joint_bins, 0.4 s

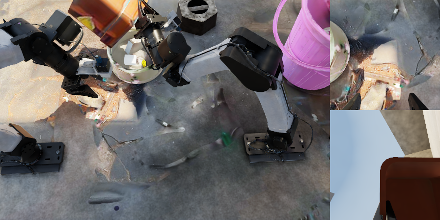R joints 59 125 72 82 34 98, 370 23 275, 86 32 39, 18 53 -83, 5. L joints -40 78 62 -59 26 56, 165 168 151, -10 -48 -87, -99 17 2, 62. Camera -200 -17 781, 40 -3 -92, -5 -100 1

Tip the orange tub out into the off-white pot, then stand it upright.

129 128 128 128 128 128 0 128 128 128 128 128 128 167
